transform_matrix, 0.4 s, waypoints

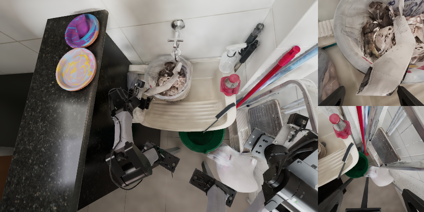R 269 -192 511, 47 -1 -88, 1 -100 1, 92. L 265 353 301, 69 0 -72, -4 -100 -3, 79. Camera 156 3 1080, 10 31 -95, 46 -86 -23
right matrix: 0.883 0.007 0.470 0.269 0.013 -1.000 -0.010 -0.192 0.470 0.015 -0.883 0.511; gripper: 0.092
left matrix: 0.723 -0.036 0.690 0.265 -0.046 -0.999 -0.005 0.353 0.689 -0.028 -0.724 0.301; gripper: 0.079

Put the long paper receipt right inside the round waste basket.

right matrix: 0.883 0.007 0.470 0.269 0.013 -1.000 -0.010 -0.192 0.470 0.015 -0.883 0.512
left matrix: 0.752 -0.029 0.658 0.262 -0.013 -1.000 -0.029 0.348 0.659 0.013 -0.752 0.281; gripper: 0.080
